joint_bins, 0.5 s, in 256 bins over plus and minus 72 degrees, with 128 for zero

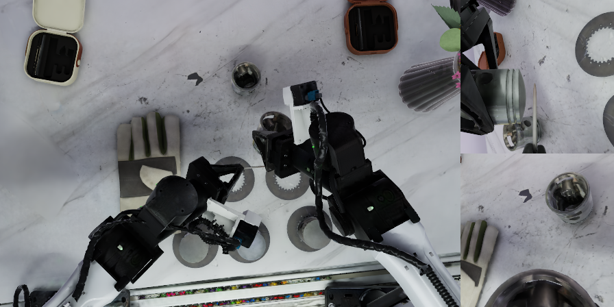R joints 27 86 62 -23 -13 21, 347 -78 154, 46 51 -73, 30 -86 -41, 59. L joints -43 83 49 0 12 75, 277 -12 159, 43 -71 -55, -61 22 -76, 2. Camera 274 12 865, 5 -2 -100, -1 -100 2

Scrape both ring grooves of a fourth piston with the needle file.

136 132 137 117 147 141 51 118 128 132 120 111 123 0
